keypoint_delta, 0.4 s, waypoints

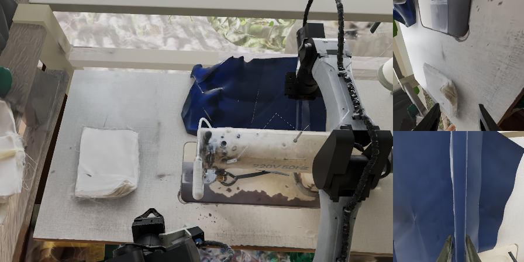R 293 744 453, 15 98 15, 98 -13 -16, 16. L -103 739 111, -7 75 66, 6 66 -75, 48. Camera 822, 0 91 42, 100 0 0

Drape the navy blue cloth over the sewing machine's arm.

R497479494513497502481501506 L500500500500503496500497503
